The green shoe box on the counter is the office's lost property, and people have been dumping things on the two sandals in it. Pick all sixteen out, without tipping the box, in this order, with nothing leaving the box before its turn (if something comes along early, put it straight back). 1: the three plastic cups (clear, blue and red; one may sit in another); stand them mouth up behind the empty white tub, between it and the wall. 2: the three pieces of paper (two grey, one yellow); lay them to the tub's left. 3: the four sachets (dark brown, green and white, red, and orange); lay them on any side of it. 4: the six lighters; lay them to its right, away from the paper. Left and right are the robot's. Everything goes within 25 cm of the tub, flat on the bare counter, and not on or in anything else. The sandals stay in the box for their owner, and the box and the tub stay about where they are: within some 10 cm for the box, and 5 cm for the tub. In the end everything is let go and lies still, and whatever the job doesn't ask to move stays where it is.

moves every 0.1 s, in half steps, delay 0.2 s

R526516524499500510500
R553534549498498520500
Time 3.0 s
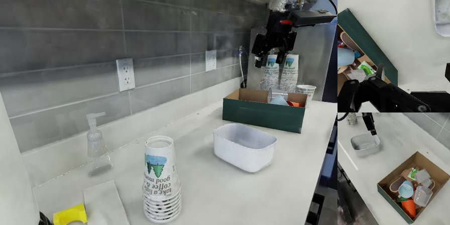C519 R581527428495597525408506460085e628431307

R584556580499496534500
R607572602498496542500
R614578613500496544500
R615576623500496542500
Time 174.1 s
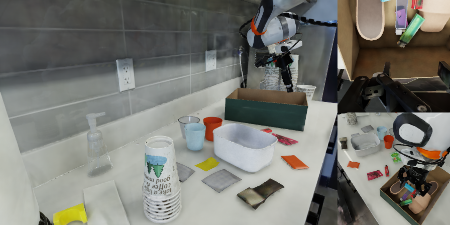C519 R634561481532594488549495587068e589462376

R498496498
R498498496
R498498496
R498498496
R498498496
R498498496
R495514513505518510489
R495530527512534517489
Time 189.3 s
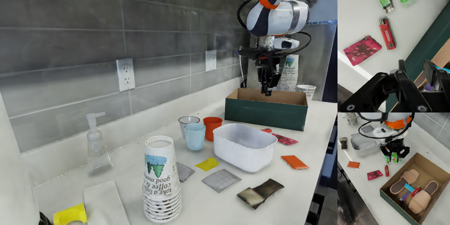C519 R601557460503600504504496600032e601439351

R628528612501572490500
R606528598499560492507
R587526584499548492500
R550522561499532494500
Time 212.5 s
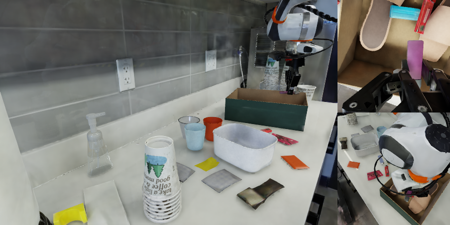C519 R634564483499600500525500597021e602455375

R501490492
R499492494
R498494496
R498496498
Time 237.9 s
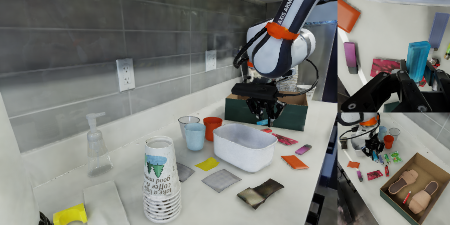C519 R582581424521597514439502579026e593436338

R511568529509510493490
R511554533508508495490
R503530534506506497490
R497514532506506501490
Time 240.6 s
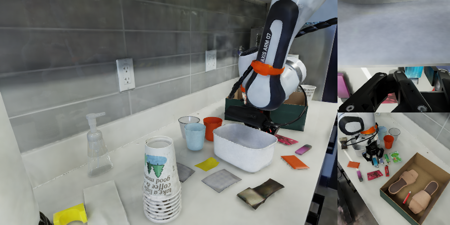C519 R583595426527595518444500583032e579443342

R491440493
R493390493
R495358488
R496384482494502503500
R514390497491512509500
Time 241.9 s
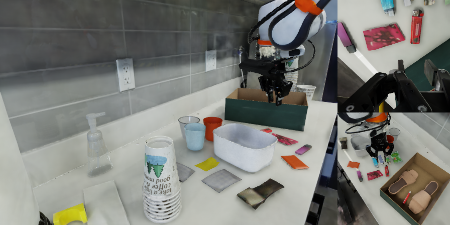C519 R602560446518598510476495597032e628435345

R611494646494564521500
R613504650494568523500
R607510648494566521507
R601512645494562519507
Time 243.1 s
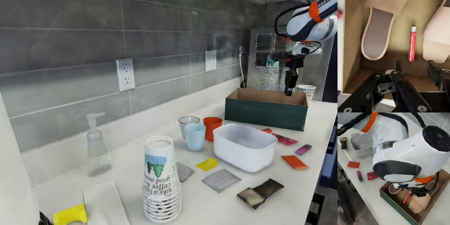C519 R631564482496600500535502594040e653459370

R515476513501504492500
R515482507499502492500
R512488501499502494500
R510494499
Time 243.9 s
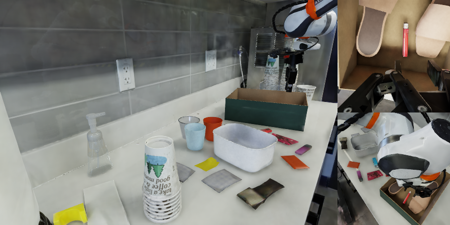C519 R633561484499600500537500593040e651459371

R500502496
R500502496
R498502496
hold
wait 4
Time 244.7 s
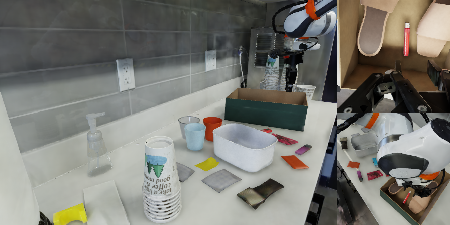C519 R633561483500600499537501593040e651459371

hold
R492540505502500500494
R485578510502500500494
R479616512502500502491
R472642517
R475632516
R479612516501500506500
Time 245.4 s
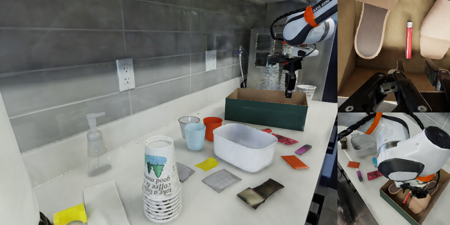C519 R632572482502600499537500593030e651461373

R486572517
R490538519
R492514523
R492506523
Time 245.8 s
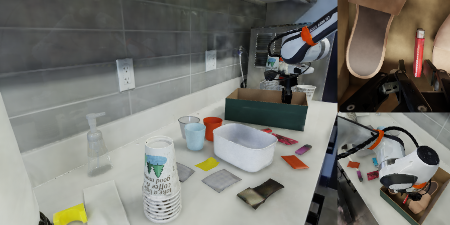C519 R630586482501600498537501593030e652467377

R492506523
R490508519
R492510517
R493510513
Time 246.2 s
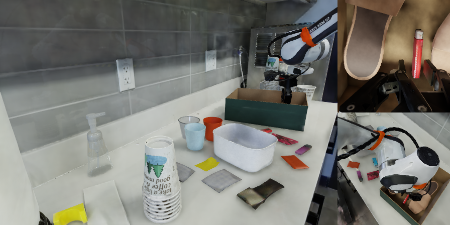C519 R630585483501600499537500593030e653468378

R497510508
R498506504
hold
hold
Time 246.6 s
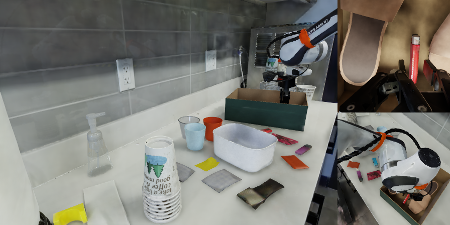C519 R630587485500600500537500593030e653470379

R500494498
R500494498
R500496498
R500496496
R500496496
R500496496
R500496496
R502496496
R502498496
R502498496
R502510496
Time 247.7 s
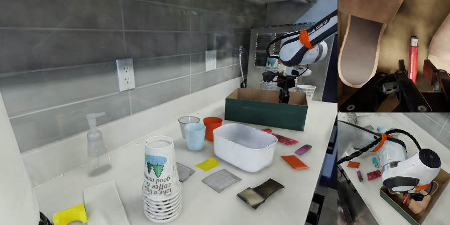C519 R629587485500600500537500593030e653470379

R502522496
R502530496
R502538498
R500534500
R498528504
R496522504
R499516506
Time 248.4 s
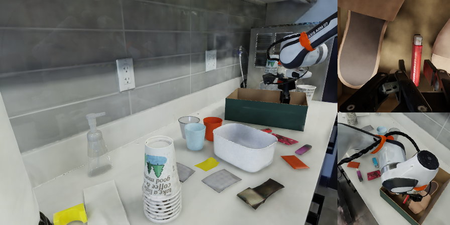C519 R630590484500600499537501593030e653471379

R499516506
R499514506
R498514504
R498510504
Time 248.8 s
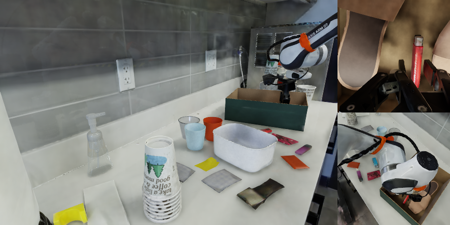C519 R630590484500600499537500593030e653471379

R498506504
R500502504
R500498504
R502498504
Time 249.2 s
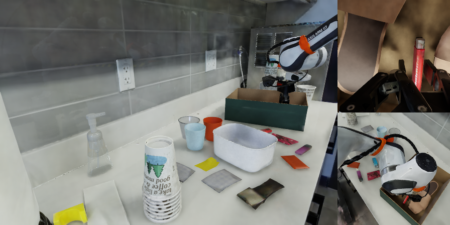C519 R629592484500600500537500593030e653472380

hold
hold
hold
hold
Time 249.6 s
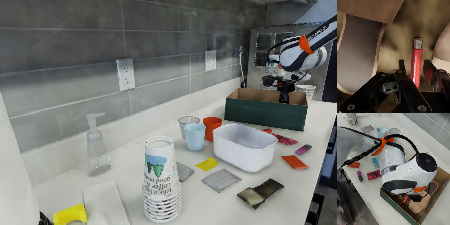C519 R630592485500600500537500593030e653472380

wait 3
R500498500500500500471
R500498500500500500470
R500498500500500500474
R500498498500500500483
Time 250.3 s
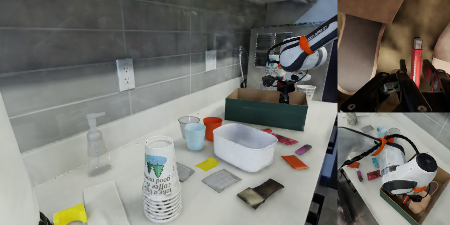C519 R630592485500600500537500593018e653472380

R500500498500500500488
R500500498500500500488
R500500498500500500488
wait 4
R500480498
R500462498
R500422498
R502384496
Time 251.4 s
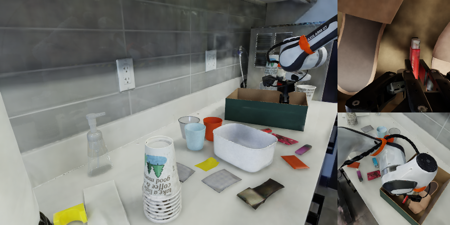C519 R629591485500600501537499593013e653471379

R503348490
R503330486
R502350482
R502378480
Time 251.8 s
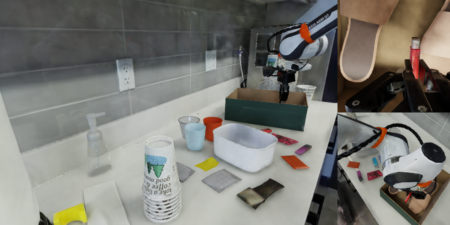C519 R629575487500600502538498592013e652466376

R502426478496496500490
R500464480494496503490
R498486482494496505490
R496494482494496505490
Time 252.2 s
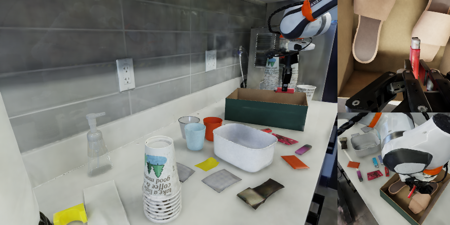C519 R630560487502600502539497592013e650459372

R496494484496496504490
R496494484497496506490
R497494486496498504490
R499494490
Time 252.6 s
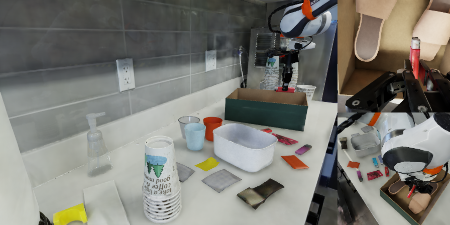C519 R630560486501600501538499593013e650459372

R499494492
R498496496
R500496496
hold
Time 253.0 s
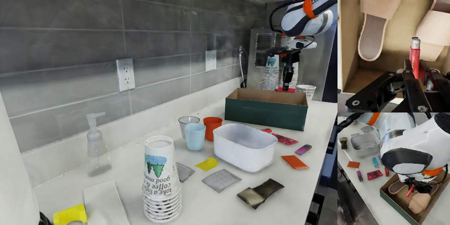C519 R629560485499600500537500593013e650459371

hold
hold
hold
hold
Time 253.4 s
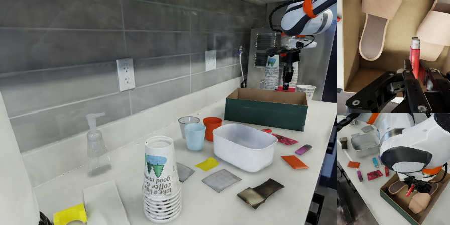C519 R629559484500600500537500593013e650458371

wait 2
R481502466490490501490
R459502432478480500490
R435500388466468501490
R418496363458462500490
R413498348456456500490
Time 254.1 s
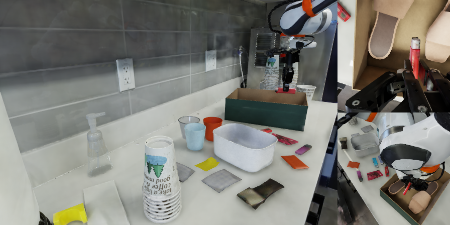C519 R625560476499600490530510595013e649457370

R414500344454454501490
R416516345456456500490
R419528347458458500490
R419546353460460500490
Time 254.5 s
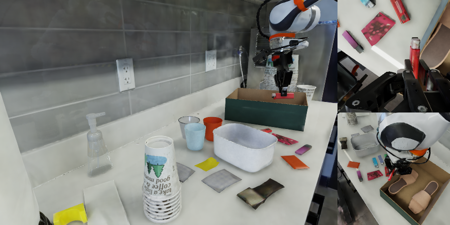C519 R610560452503594466509534594013e646454369

R419558355462460500490e493522527
R420568361460460502490e494540543
R419576367458460504490
R436600406464466506490
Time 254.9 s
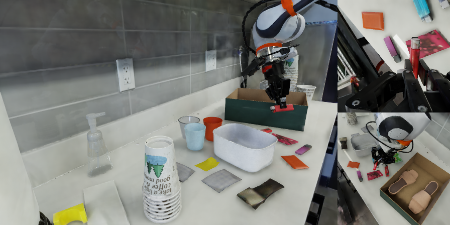C519 R597568424515583446489556582013e642456372

R452618440470472505490
R476620478480482504490
R488614499488488503490
R494592517494494505490
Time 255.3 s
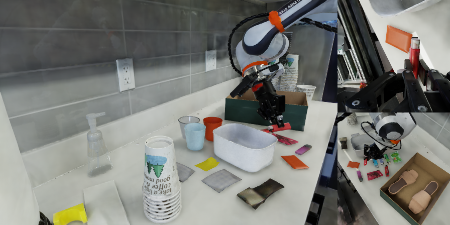C519 R590579412522574437479567571013e641462378

R493574527
R491550531
R489536531
R489526529
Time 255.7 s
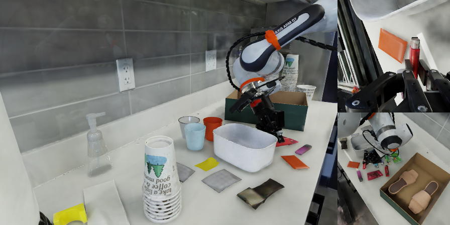C519 R591589410522572434478570568013e641469384

R491524527
R490524525
R492524525
R492522521
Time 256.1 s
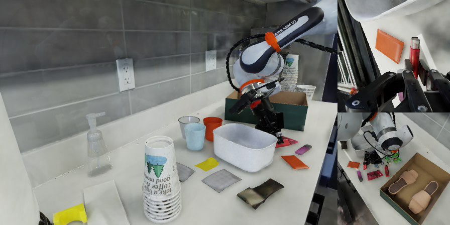C519 R590590411522572434477569568013e641471385

R493516513
R495510507
R498504502
hold
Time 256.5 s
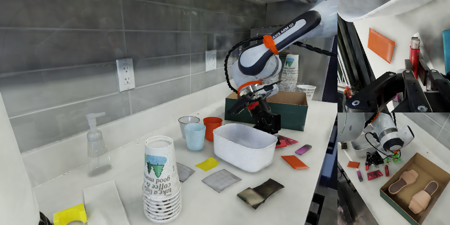C519 R589592414522573436476568569013e641473386

hold
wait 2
R502498500500500500514
R502498498
hold
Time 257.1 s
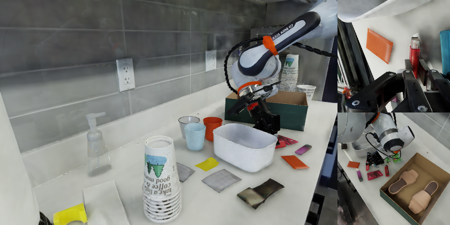C519 R589592414522573436476568569016e641473386

R502498498500500500496
R500500500500502500490
R502500500500502500493
hold
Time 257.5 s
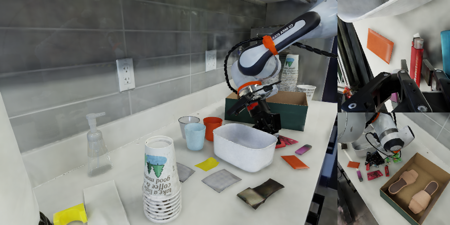C519 R589592414522573436476568569016e641473386

hold
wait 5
R491480515
R487462531
R482438540
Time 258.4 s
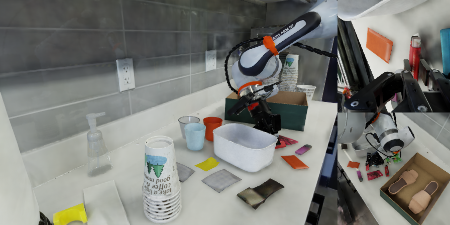C519 R590592415522574436476568570016e641473386

R482420538
R486384523
R493354509
R502352496508496501509
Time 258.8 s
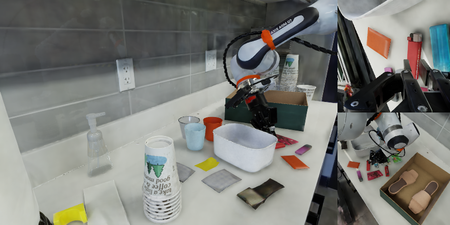C519 R587585420520574436477567570016e640471385

R509360487520496504509
R518386478537496508523
R523410470552496513516
R527430463560496514530
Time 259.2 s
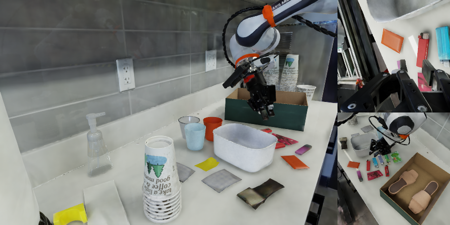C519 R585565423516580442474560576028e642460375

R532446457559496510522e502366297
R538472456544498502514e492404338
R534484456540498500522
R521498466528498501516
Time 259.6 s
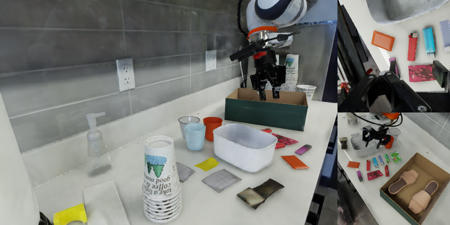C519 R586552421507596472469529591060e647443351

R513484473539498508514
R510478481541498510514
R504470480542500514509
R498476480528500515507
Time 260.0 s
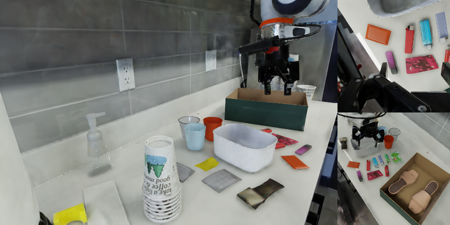C519 R589550419506599488468514594078e650439337

R492484481517502512500
R490492485509502509500
R491496489505502506500
R493498491
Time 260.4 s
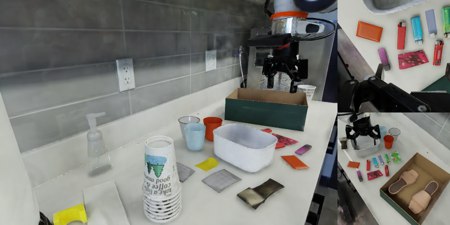C519 R589547417501600499467501594085e658441329

R495500492
R497500494
R500500496
hold
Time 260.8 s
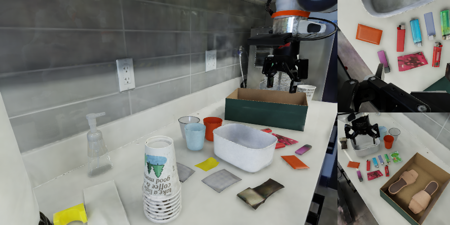C519 R588547417500600500468500595085e659442328

hold
hold
hold
hold
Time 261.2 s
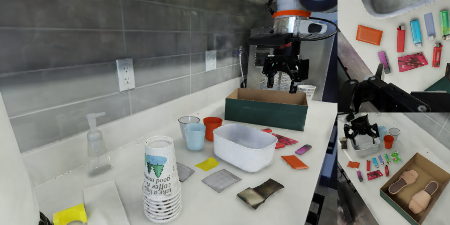C519 R588547416500600500468500595085e660442328

hold
hold
hold
hold
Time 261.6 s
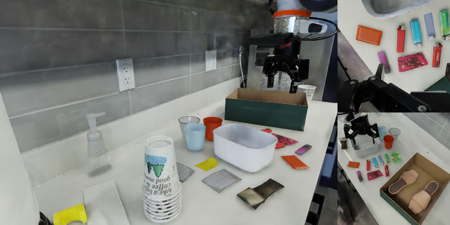C519 R588547416500600500468500595085e660442328

hold
hold
hold
hold
